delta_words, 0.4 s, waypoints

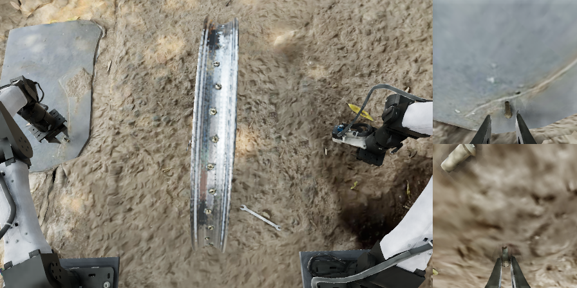R 436 860 270, -1 100 -2, 43 2 90, 9. L -506 956 359, 9 99 -11, 68 2 73, 25. Camera 870, 1 94 33, 100 -1 0

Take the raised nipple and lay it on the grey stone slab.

R left 109 up 135 near 33 cw 17 tipleft 20 close 9 L right 72 up 168 near 23 tipaway 7 cw 8 tipright 17 open 1
